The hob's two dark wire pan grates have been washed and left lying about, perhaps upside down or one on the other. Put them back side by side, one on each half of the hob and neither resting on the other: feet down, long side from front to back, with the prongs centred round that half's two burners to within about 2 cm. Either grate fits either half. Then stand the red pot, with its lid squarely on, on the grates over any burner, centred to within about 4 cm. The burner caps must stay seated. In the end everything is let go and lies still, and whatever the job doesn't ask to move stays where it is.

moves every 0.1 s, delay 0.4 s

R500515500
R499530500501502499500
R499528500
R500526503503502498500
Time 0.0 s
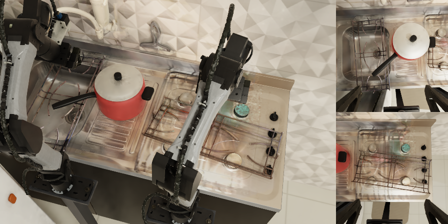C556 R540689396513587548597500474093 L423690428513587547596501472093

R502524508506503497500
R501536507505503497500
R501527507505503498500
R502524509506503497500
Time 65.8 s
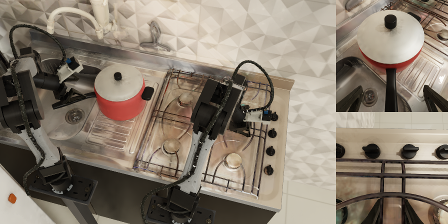C556 R578769410553584485475499403033 L424737438569566531542499409089

R500507496499500501530 L508534508501500500488
R500507495499500501527 L509532510502500500483
R497508495498499503500 L508530512503500501489
R491495496498499503500 L506522511503499501491
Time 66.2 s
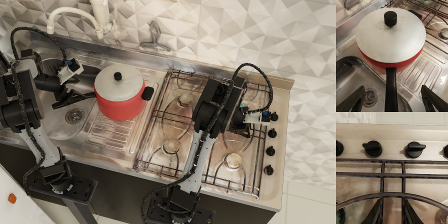C556 R578772411553583486476499403034 L425740438569566531542499409080

R486481497498500503500 L503515509503499501500
R483467496499495503500 L501508508503499501487
R481455495499490503500 L501507505502499501488
R483460496500489503500 L501507503501499501493
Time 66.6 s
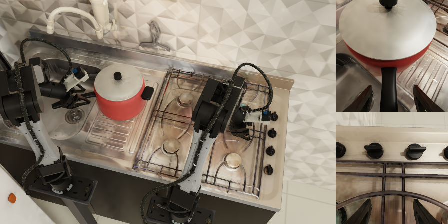C556 R579771411555583486476500403062 L427751438570566529541497409060

R481469490497484504505 L501510501500499501489
R480480485494479506505 L501512500499500501490
R478481482493475507506 L501513499499500502494
R479476487496472507500 L500514499
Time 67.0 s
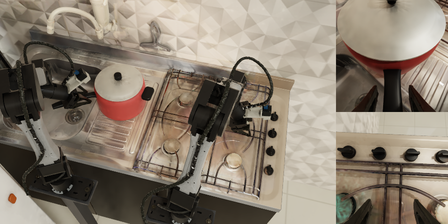C556 R577761412556582490480502402062 L427753440570565531542499409046

R481473490498471507500 L500514498497500502500
R481475492498470507500 L501514497497500502500
R482477492498470507506 L501514496496499502500
R482478492497470508506 L500514496496499502500
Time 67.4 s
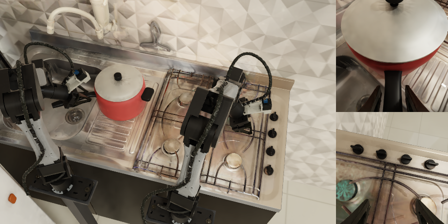C556 R574751407557582497498498400069 L428753441570563533542500409036

R481479491497469508506 L500515495496499502464
R479479490496469508500 L501515495496500502464
R477480490496468508500 L500515495496500503471
R476480490496468509500 L500515495496500503471
